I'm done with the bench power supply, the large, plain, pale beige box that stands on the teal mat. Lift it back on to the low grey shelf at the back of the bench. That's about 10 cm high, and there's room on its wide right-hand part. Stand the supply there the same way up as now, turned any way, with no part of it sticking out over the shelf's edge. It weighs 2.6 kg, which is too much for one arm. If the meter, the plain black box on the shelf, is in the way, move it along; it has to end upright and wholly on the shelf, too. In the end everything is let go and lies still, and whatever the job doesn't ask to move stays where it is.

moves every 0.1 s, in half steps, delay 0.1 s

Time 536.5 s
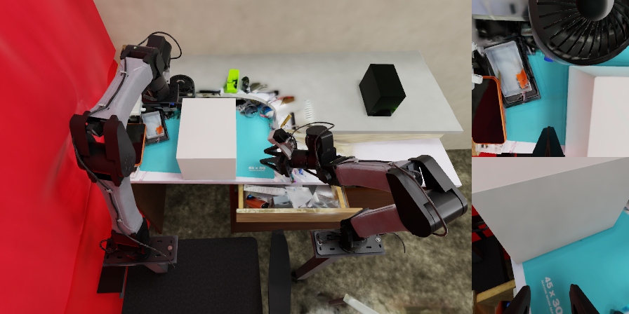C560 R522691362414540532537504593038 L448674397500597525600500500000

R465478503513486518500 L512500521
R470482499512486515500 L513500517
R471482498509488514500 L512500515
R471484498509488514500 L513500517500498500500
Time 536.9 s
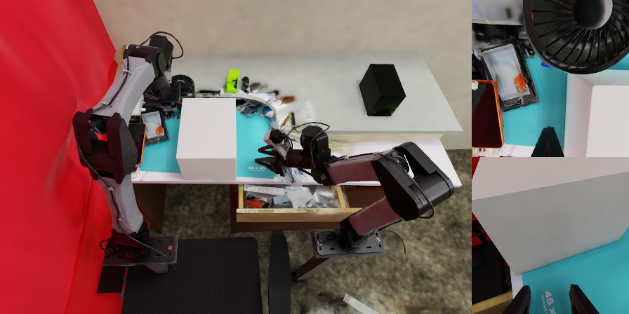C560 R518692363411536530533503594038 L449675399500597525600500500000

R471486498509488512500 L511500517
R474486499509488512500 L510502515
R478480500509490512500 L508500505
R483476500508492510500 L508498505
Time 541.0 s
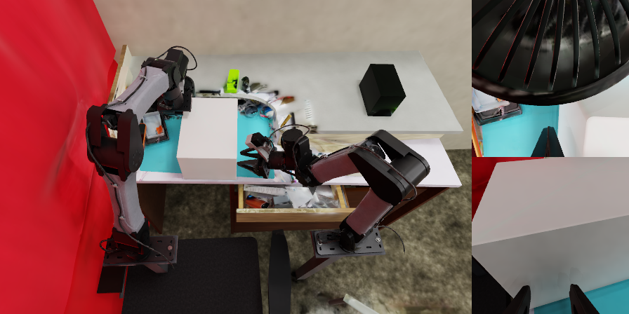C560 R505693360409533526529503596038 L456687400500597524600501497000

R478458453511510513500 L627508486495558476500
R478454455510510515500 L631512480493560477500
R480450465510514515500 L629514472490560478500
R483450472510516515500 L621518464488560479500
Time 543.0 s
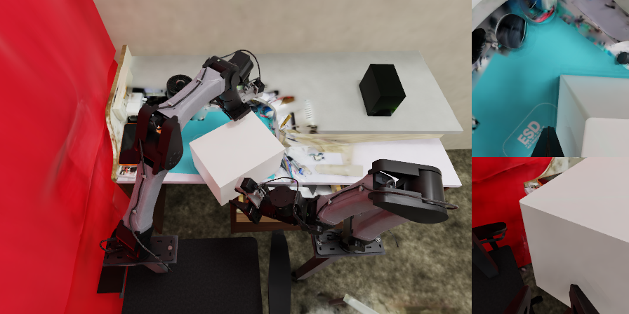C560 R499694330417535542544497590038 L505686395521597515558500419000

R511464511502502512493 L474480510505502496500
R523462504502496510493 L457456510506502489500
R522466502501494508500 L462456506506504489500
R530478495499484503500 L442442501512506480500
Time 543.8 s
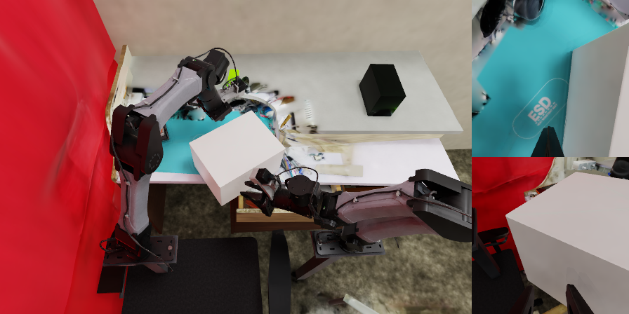C560 R508686333413531538540500592032 L489681393528594518560498420015

R553510488498468490500 L447452469528520461537
R535508480499470492500 L469454482526518468514
R531508480498470494500 L475452486528518468507
R533510485498470494500 L478458481528518468500
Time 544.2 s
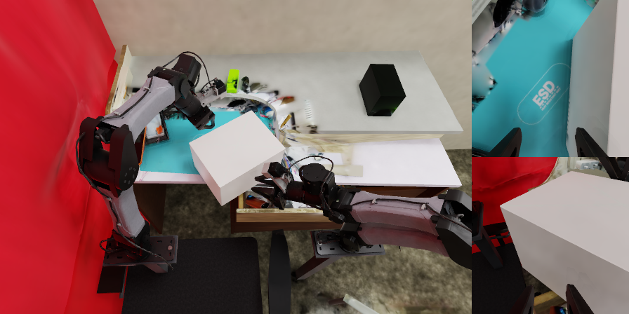C560 R515686334411534529531500595032 L480679388538589523557497418052

R544502498499472496500 L466464462525518469500
R544494496499470498500 L456458463526516468500
R544488496501466504500 L456456459531518464500
R542478503504466509500 L455460451534520461500
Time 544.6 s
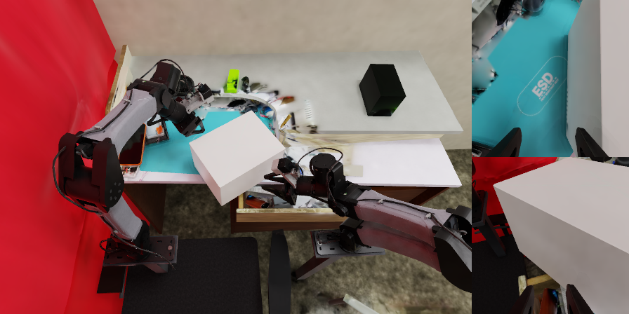C560 R525689338411538524527502596032 L471678381548583527555495417052

R538466509508468514500 L458464447533520462500
R531460514508470521500 L463476448534520461500
R530462516509474524500 L469486446536520460500
R532462522508478527500 L468500439536520460500
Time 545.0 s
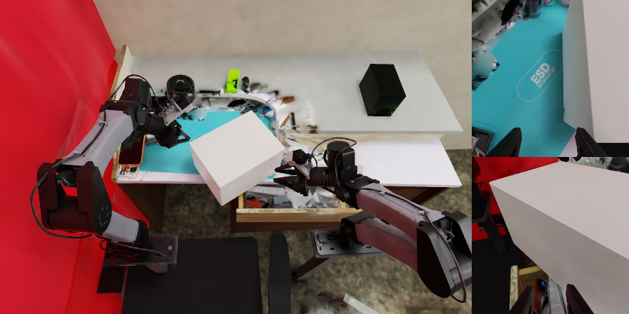C560 R533687345407532520522503598032 L461679372560573532554493416052

R518462513510480522500 L487488460533520468500
R515456518516482524500 L493496464535520467500
R516460524516484526500 L493508464538520464500
R526466539513490527500 L481528451537516462500
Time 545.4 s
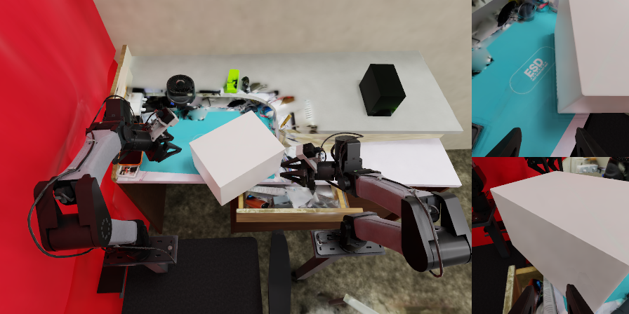C560 R537686349404524517519507598032 L456684365570562535551491414052

R523462543517496528500 L495532465539514462500
R519458540523500526500 L513524484543516462500
R515460533521502522500 L523520498542516465500
R512472521515502518500 L517512504540512470500
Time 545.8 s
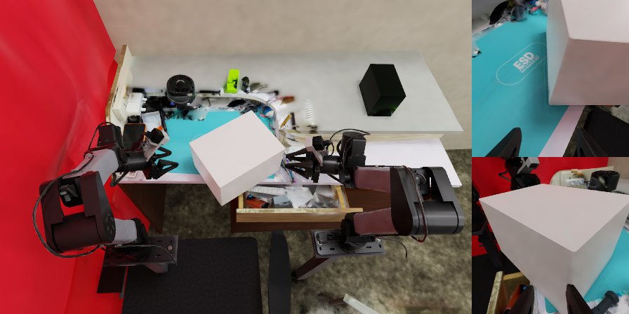C560 R541685356403514521522504597032 L455694359579548537548489413052

R508476510511500513500 L511494506535508478500
R507478506509500512500 L513486506531506482500
R505480502508498510500 L515488505525504482500
R505488502504498509500 L516496498518504480500
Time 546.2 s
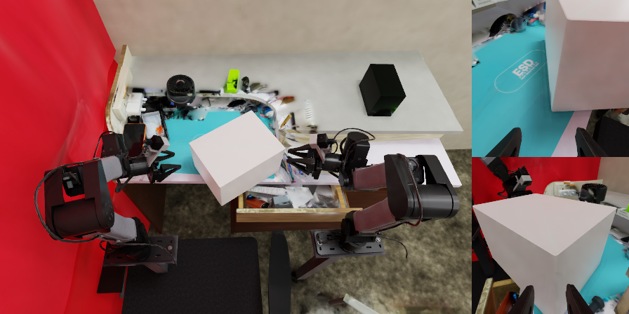C560 R542683358403508524524502597032 L455697361582540542547496412052

R505488502503500507500 L518498495514506482500
R504490500503500507500 L518494495515506484500
R504492500502500506500 L519492495515508484500
R505494502502500506500 L520494490515508484500
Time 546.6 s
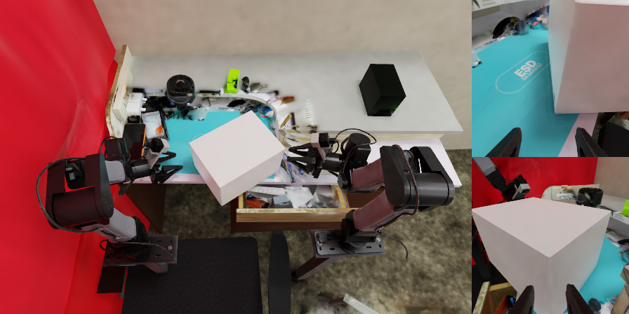C560 R543683360403505525525502597032 L456699362583536543548496412052

R504494500 L517490489514508486500
R503494497 L515486488512508487500
R502494495 L515480488513508489500
R502496495 L513482484511508489500
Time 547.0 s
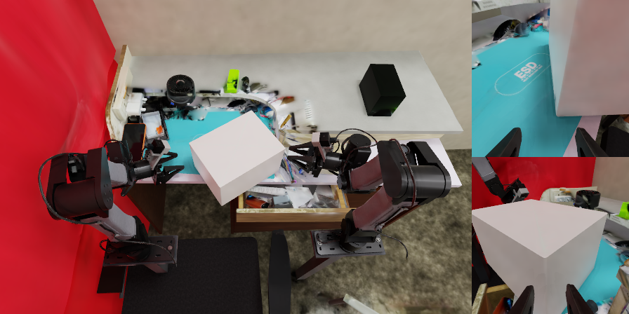C560 R543682360403504526526500597032 L457700363583533545548497412052

R502498495 L514484480509508490500
R502500495 L514486480507510491500
R502500495 L514486480507510491500
R502500493 L514486480507510491500
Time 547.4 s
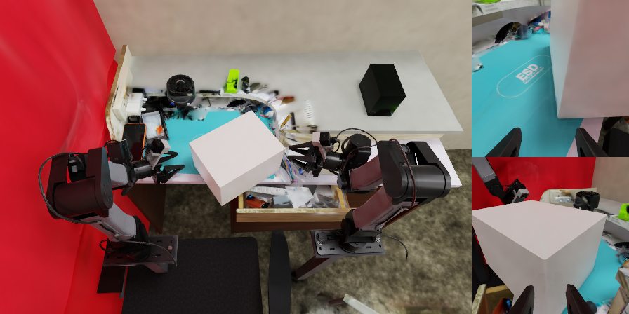C560 R543682360403504526526500597032 L457700363583532545548498413052

R502500493 L514486480507510491500
R502502493 L512486480507510491500
R502502493 L512486480507510491500
R502502495 L512488480505510492500
R502502495 L512488480505508492500
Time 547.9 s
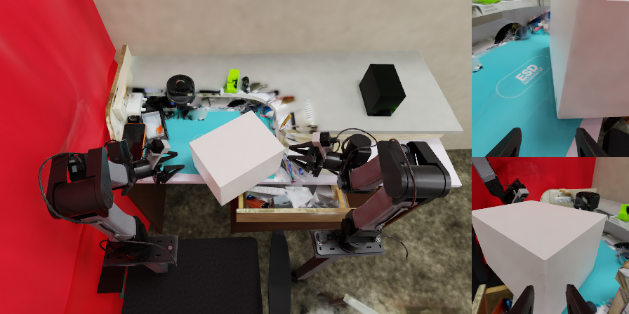C560 R543682360403504526526500597032 L457700363583532545548498412052

R502502495 L512488480505508492500
R502502495 L512488480505508492500
R500502496498494501506 L523486481507514491500
R499502498498492501506 L533484481507518491500
R492502501498488501500 L544482481507524491500
R487504505498484501500 L550478485509528490500
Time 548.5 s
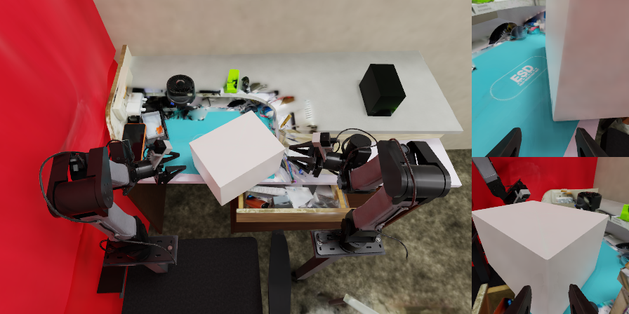C560 R543682360403504524524500597037 L460700362585532541544497410052

R488502507500486500500 L537476490510522492500
R484502504500486500500 L533476492512522491500
R480502497500486500500 L532478488509522490500
R478502498500484500500 L534480487509524490500
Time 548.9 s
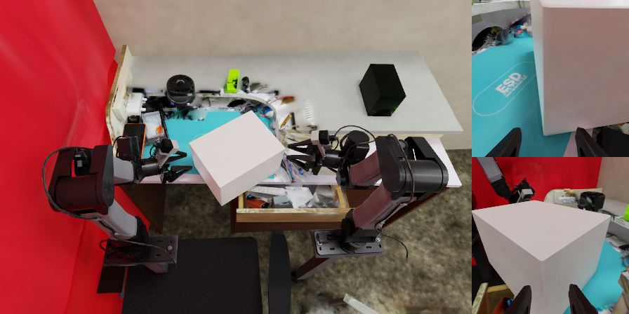C560 R541683361402503520520500598037 L465700362589532534537497407052

R483500500500488500500 L527482486509518490500
R485498501500490500500 L523482481507514491500
R485500499498492501500 L522484479507512491500
R482502498498492501500 L524482480507510491500
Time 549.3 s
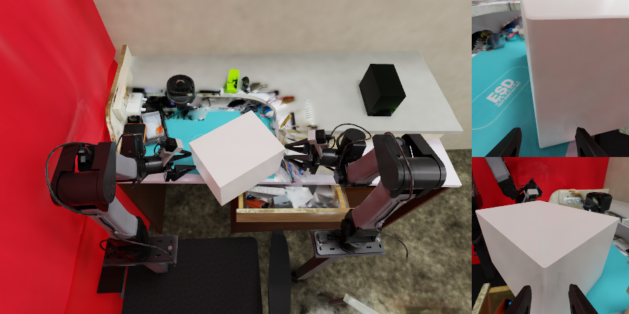C560 R539683361401503516516500599037 L468699362590531530532498405052

R484500502500492500500 L521484481507508491500
R484494504503494501500 L517488478505506492500
R483492506 L518488480506506493500
R485494506 L517488483507506495500
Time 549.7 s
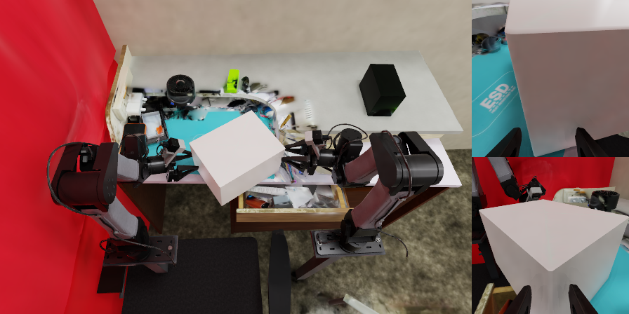C560 R537684360401504513513501599037 L470699361591530529531497405052

R490492508 L514486486509506495500
R493492509 L510486488509506496500
R495492508 L510486488511506496500
R495494508 L510486488511508496500
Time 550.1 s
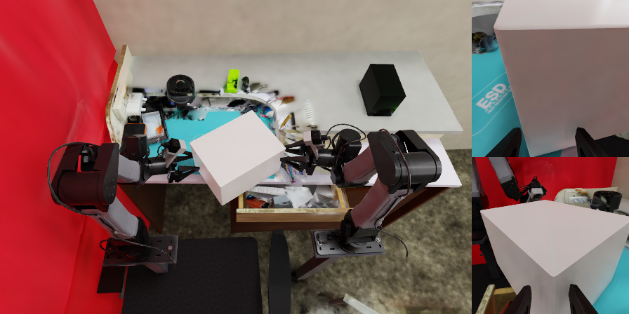C560 R537683360401503513513502599037 L471699361591530529531496405052

R495494508 L510486488511508496500
R495494508 L510486488511508496500
R495494508 L510486488511508496500
R495494508 L510486488511508496500
R495494508 L510486488511508496500
R494494507 L510486488511508496500
R496496506 L508486488509506496500
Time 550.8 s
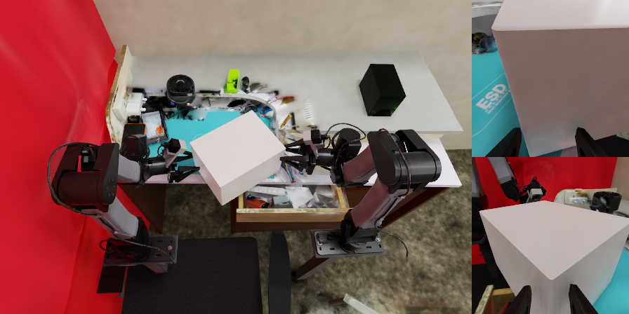C560 R536683361401503513513501599037 L471699361591529529531497405052

L506486489507506495500
L503486492505504496500
L503488492505504496500
L503488492505504496500
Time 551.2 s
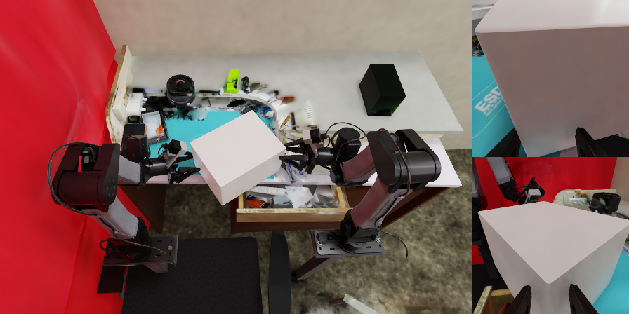C560 R536683361401503513513500599037 L471699360591529529531498405052

L503488492505504496500
L503488492503504497500
L503488492503504497500
L503488492502504495500
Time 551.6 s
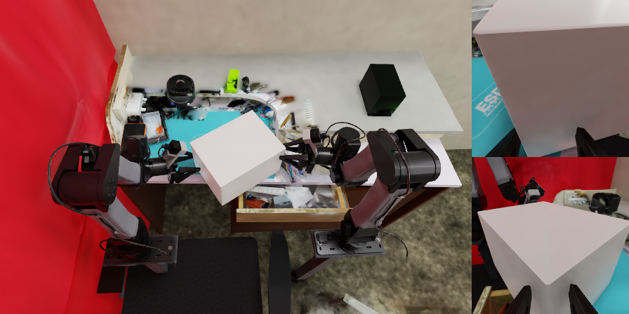C560 R536683361401503513513500599037 L471699360591529529531499405052

L503488492502504495500
L503488492502504495500
L503488492502504495500
R496498491500496500500 L509488490502508495500
R492496486503492501500 L514486486502512493500
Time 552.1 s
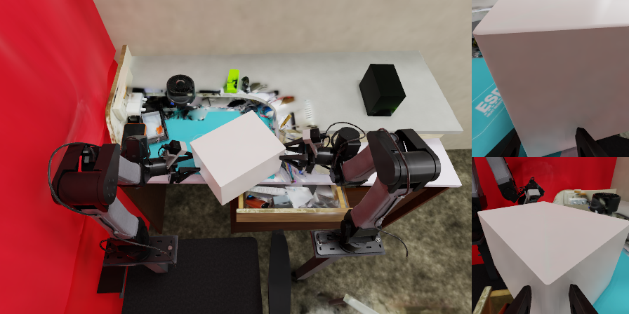C560 R536683361401503513513500599037 L471699360591528529531499405052

R482488470508480503500 L527482477501524487500
R473478457515470505500 L539476468504534481500
R469460463526470505500 L544474459503538480500
R464442467538470505500 L547472450502540478500
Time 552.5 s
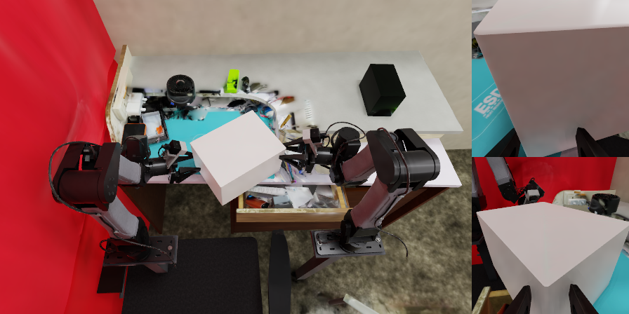C560 R536682362401503514513499599038 L472699361592527528529499404053

R459432464539470507500 L540472448504536477500
R453422460539468507500 L537472445508536476500
R448414454539466507500 L532472449512532476500
R444408449539466507500 L529472453516530479500
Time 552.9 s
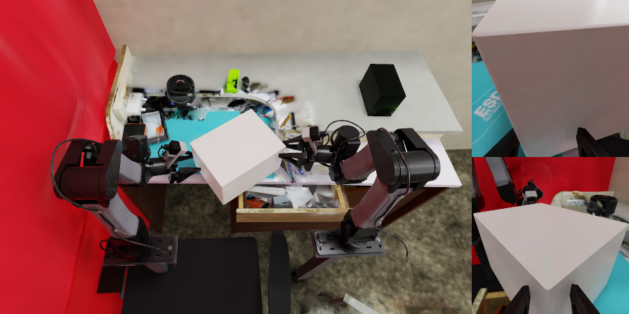C560 R535681363401503514514497599039 L472699361593525528529501404054

R441408446539464507500 L527470458518528480500
R441412441534462506500 L526468462521528481500
R440416439533462507500 L526464468525528482500
R440418437531460508500 L526460473530528482500
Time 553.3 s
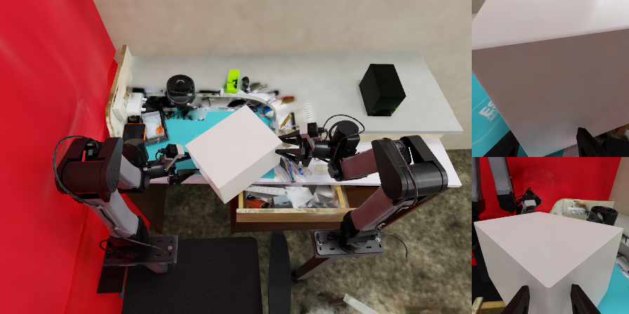C560 R532674363401502512512491599040 L470699360593521531530506405054

R438420438529462508500 L527458477533528485500
R437422436526462507500 L528454483537528486500
R440428437522464507500 L530452489541528489500
R442434437520464507500 L532448494543528490500
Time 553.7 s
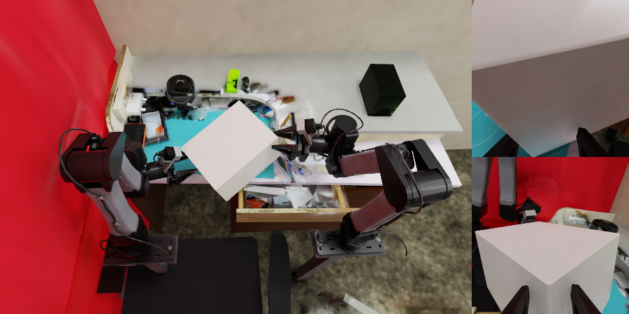C560 R529669364401500511511485598040 L470699361593516533531511406054

R500500500500500500500 L500500500500500500500
R500500500500500500500 L500500500500500500500
R508514493 L506502487
R509514484503492501500 L505502485
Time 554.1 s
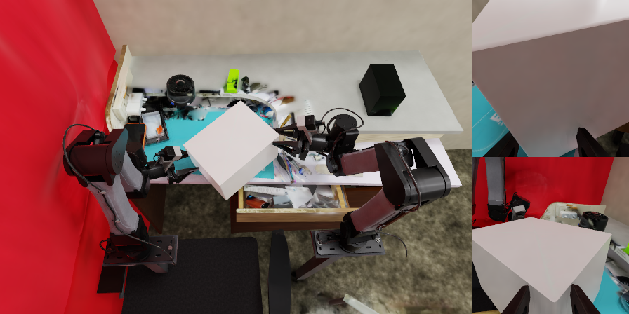C560 R532673369402503520520493598039 L470698362593515534533514406054

R497498469510484503500 L507502485
R503502480507492502500 L503502486
R505504485 L503502486
R506506487 L503502486
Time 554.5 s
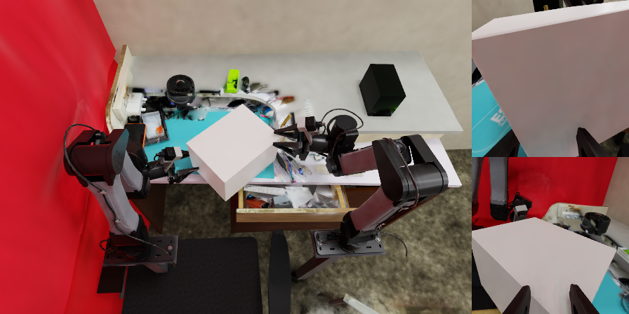C560 R531671367401501515514488598038 L470698362593515534532514406054

R506510487 L503502486
R506510487 L503502486
R506510487 L503502486
R506512487 L504502488
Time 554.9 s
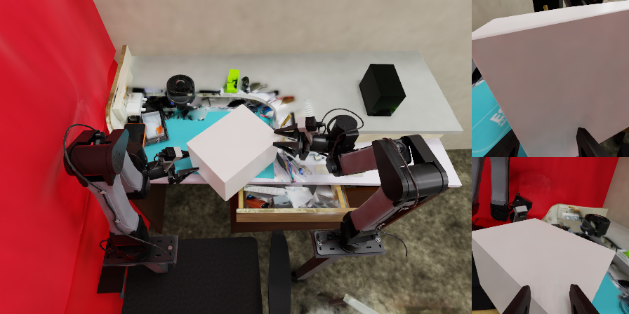C560 R530671366401501514514487598038 L470698361593515534532515407054

R506512487 L503502490
R506512487 L503502490
R506512487 L503502492
R518512491497498499495 L495502491497506503510
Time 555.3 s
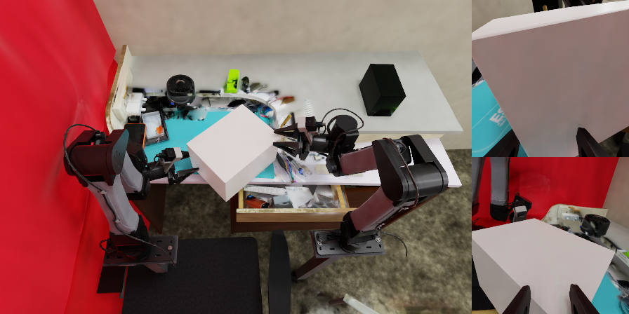C560 R531671366401501514514487598038 L470698361593515534532515406054

R531510497500498500495 L486500492497506510510
R543508501504498499500 L486500497498508516506
R552510506506500500500 L486502503500508522500
R541510501508498499500 L489512504497508525500
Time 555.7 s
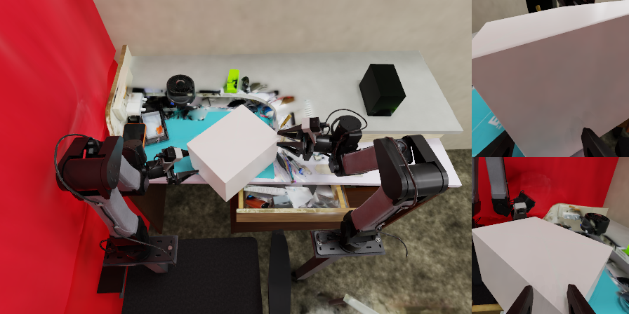C560 R535672367401500514514486598034 L470696360594519529526520406063

R530510499510498498500 L488522502491504527500
R518514495515496499500 L485524501490502530500
R512522498516498498500 L487524501491500533500
R508532499515500499500 L490524502493500533500
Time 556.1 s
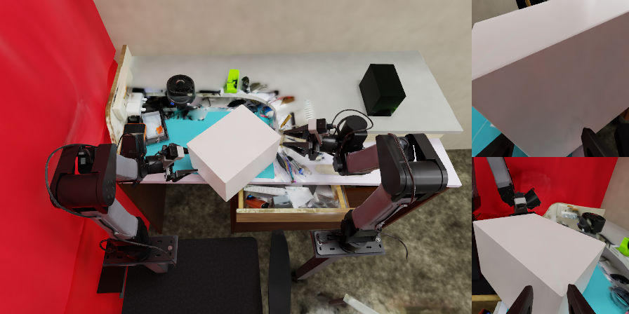C560 R538674367401500513513483598034 L470696360593528525519524405063

R507530497515502499500 L490522502494500530500
R509528495515502499500 L492520501493500526500
R509522495513502499500 L491518499491498523500
R507514495511502500500 L491516499492498518500
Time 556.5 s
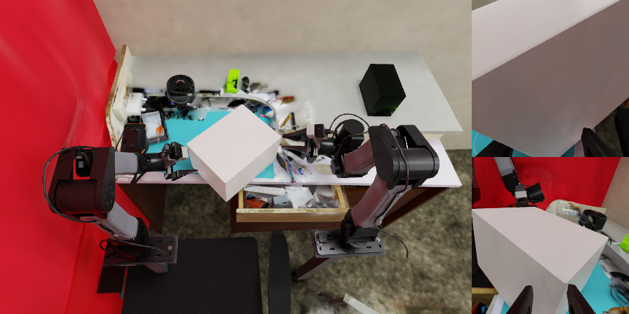C560 R538678367401500513513479597034 L470697361590536524514527405063

R507516495509502501500 L493514498491498516500
R507516495509502501500 L495514498491498516500
R507520495506502500500 L495512498491498516500
R507514495 L495510498490498514500
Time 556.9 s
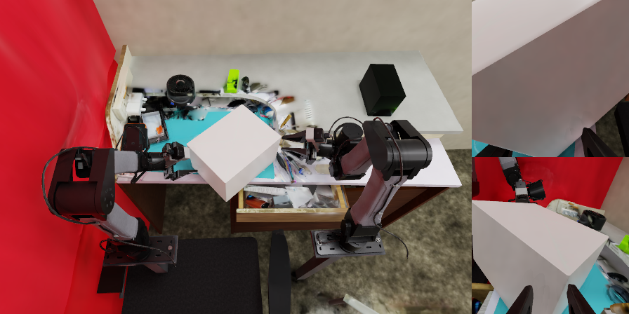C560 R538681367401499513513474596034 L470698361588540524513528405063

R507508495 L494510496490498512500
R507506495 L494508496491498510500
R507508495 L494508496490498508500
R507508495 L494508496490498508500
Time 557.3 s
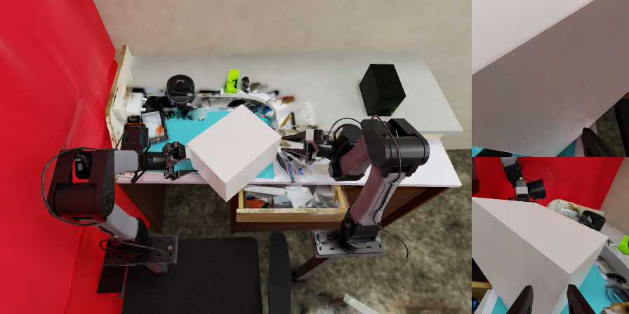C560 R538681367401498513513472595034 L470698361588542524512529405063

R507508495 L494508496490498508500
R507510495 L494508496490498506500
R507510495 L494508496490498506500
R507510495 L494506496490498506500
R507508495 L494506496490498506500
R507508495 L494506496490498506500
R507508495 L494508496490498506500
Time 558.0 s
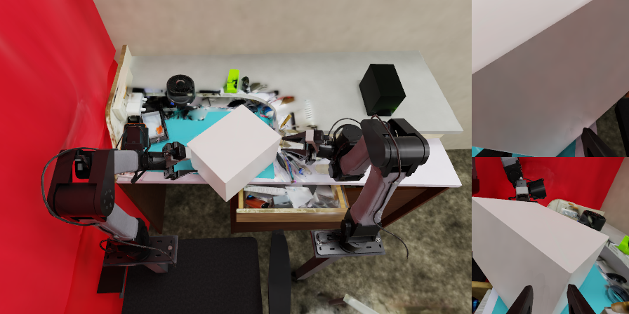C560 R538681367401499513513473595034 L470698361588542524512529405063

R506506498 L494506496490498506500
R506506498 L494508496490498506500
R506506498 L496508495491498505500
R506506498 L496508495491498505500
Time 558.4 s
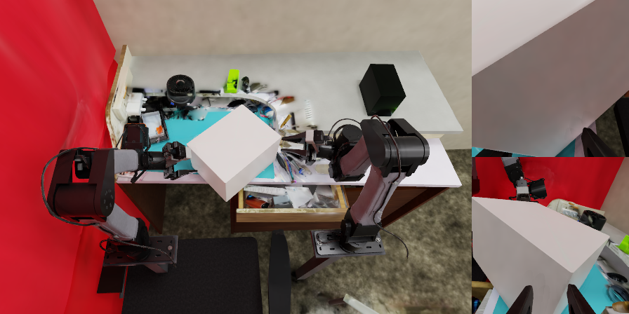C560 R538681367401499513513473595034 L470698361587543523512528405063

R506506498 L496508495491498505500
R506506498 L496508495491498505500
R506506498 L496508495491498505500
R506506498 L494508496491498505500
R504504499 L496508495491498505500
L496506495491498505500
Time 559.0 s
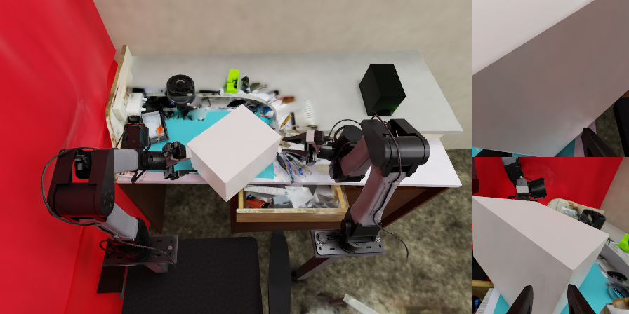C560 R539682367401499514514473595034 L470698361587543523511528405063

L496506495493498505500
L496506495493498505500
L497506497493498503500
R502500516495498498500 L497510503493502503500
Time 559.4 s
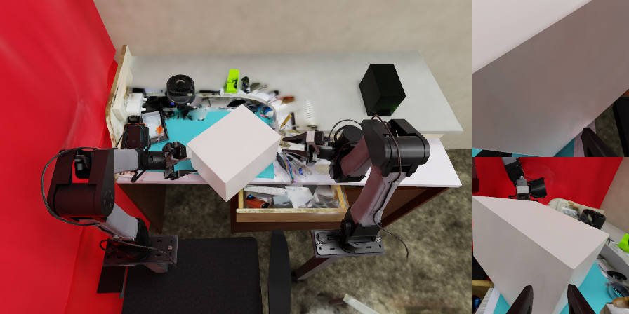C560 R539682367401499514514473595034 L470698361587544523511528405063

R501500532490498497500 L498512511493506505500
R492496540490498497500 L500512511495506504500
R483490539 L501510508494504502500
R477490524 L502508506
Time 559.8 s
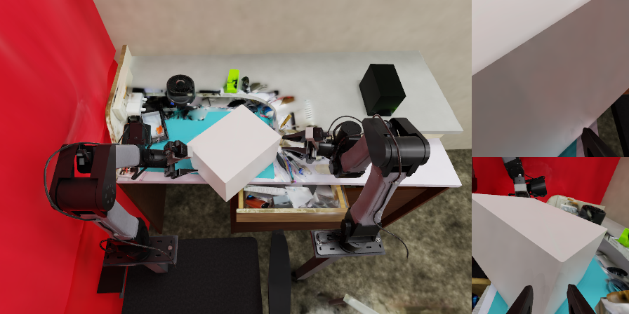C560 R539683371401500513513477596034 L471699362587545520508527404063

R476490516 L507506508
R478492509 L507506506
R482492509 L508506505
R482490503 L511504502
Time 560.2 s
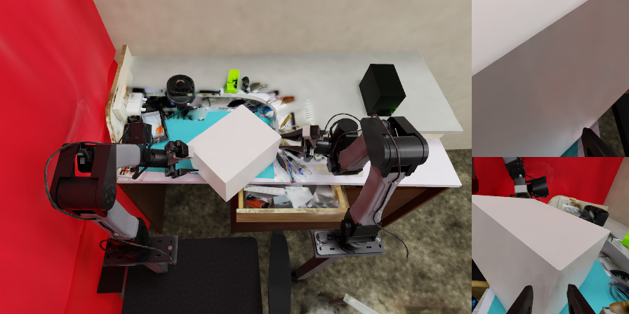C560 R536683370401501511511477597034 L471699362587546520507528404063

R480490493502500499500 L515500499495500498500
R479488484503496501500 L518496495495502493500
R481484477505492502500 L520490490496506491500
R479480467507486502500 L520486484498508488500
